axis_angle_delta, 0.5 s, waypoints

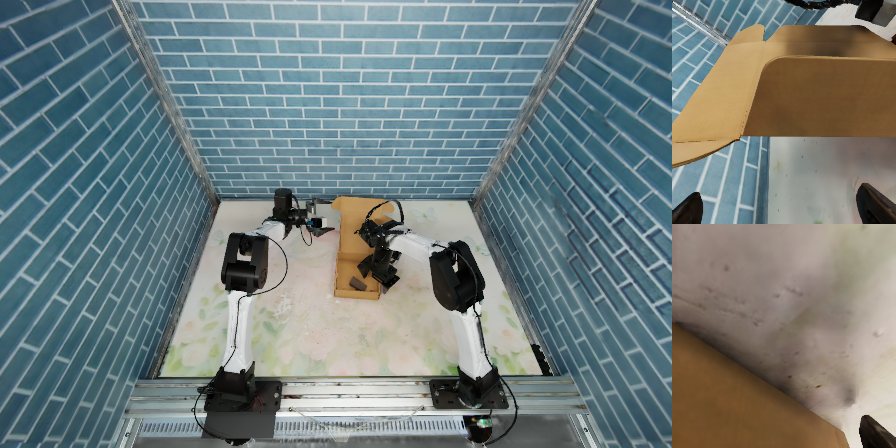R 334 -85 20, -16 6 -99, -70 -71 7, 85. L 542 69 137, 20 -97 -16, -64 0 -77, 92. Camera -121 66 888, 64 -1 -77, -1 -100 1

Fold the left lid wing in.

right position: -0.4 -0.3 -0.6; rotation: -0.77 0.56 0.29 1.8; gripper: 8.6
left position: -1.7 -0.2 1.1; rotation: 0.03 0.72 -0.69 0.8; gripper: 9.2
